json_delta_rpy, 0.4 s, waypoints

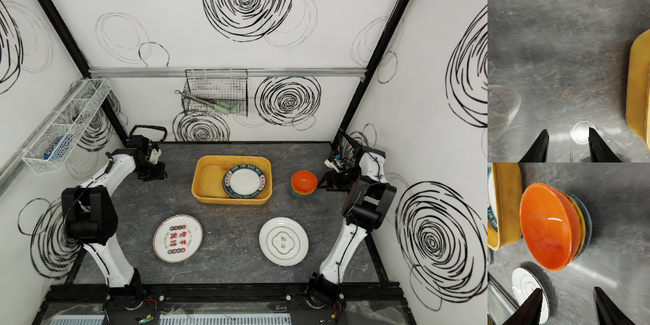R 387 -405 105, 13 56 -82, 13 -83 -54, 56. L 438 294 115, 35 -14 -93, 0 -99 15, 39. Camera -133 -57 883, 65 -1 -76, -1 -100 1

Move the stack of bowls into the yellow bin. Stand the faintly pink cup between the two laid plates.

{"right": {"position": {"x": 27.1, "y": -8.8, "z": 2.8}, "rotation": {"roll": -3.2, "pitch": -1.3, "yaw": -0.6}}, "left": {"position": {"x": -2.5, "y": 39.5, "z": -2.4}, "rotation": {"roll": 8.1, "pitch": -2.0, "yaw": 0.4}, "grip": 0.44}}
